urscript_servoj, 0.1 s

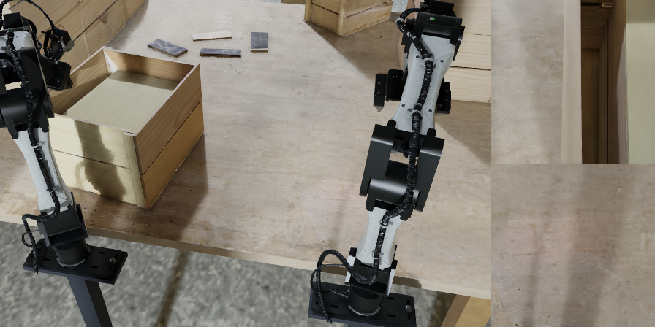R joints -12 77 97 -83 -6 -10, 276 -348 316, 47 1 -88, 0 -100 -1, 94. L joints 33 95 83 -44 26 33, 393 478 213, 66 -10 -74, -15 -99 0, 8. Camera -586 -181 855, 75 14 -64, 19 -98 0
servoj([-0.2086, 1.3362, 1.6992, -1.4556, -0.1126, -0.1799]) # right
rq_move(0) # right
servoj([0.5758, 1.6589, 1.4452, -0.7654, 0.4564, 0.5809]) # left
rq_move(235) # left

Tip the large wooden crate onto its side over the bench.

servoj([0.6486, 1.6405, 1.4385, -0.7797, 0.3533, 0.5716]) # left
rq_move(255) # left
